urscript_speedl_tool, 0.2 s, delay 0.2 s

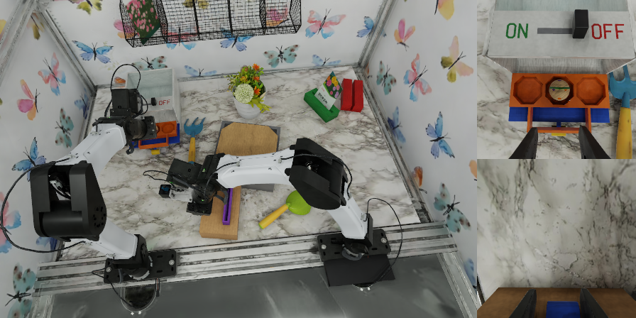R -147 806 311, -30 95 2, 8 0 100, 44. L -319 723 543, -8 80 59, 99 0 13, 41. Camera 860, -2 86 51, 100 3 0

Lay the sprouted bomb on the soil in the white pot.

speedl(in_tool([-0.005, 0.016, -0.084, -0.05, 0.18, 0.03]), a=5) # right
rq_move(133) # right
speedl(in_tool([-0.005, -0.004, 0.016, 0.02, -0.04, -0.03]), a=5) # left
rq_move(146) # left
